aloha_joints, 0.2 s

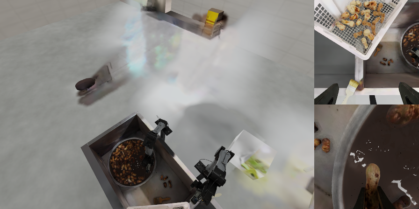R joints 25 152 66 11 -6 -20, 344 -120 -234, 17 20 -96, 72 -70 -2, 19. L joints 13 77 99 -84 7 11, 275 345 312, 49 -1 -87, 1 -100 2, 92. Camera 532 257 1447, -37 -47 -80, -78 62 0
[0.231, 1.336, 1.725, -1.464, 0.121, 0.187, 1.00, 0.433, 2.659, 1.151, 0.188, -0.112, -0.352, 0.20]

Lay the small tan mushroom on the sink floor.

[0.231, 1.336, 1.725, -1.464, 0.121, 0.187, 1.00, 0.436, 2.619, 1.143, 0.185, -0.108, -0.349, 0.17]
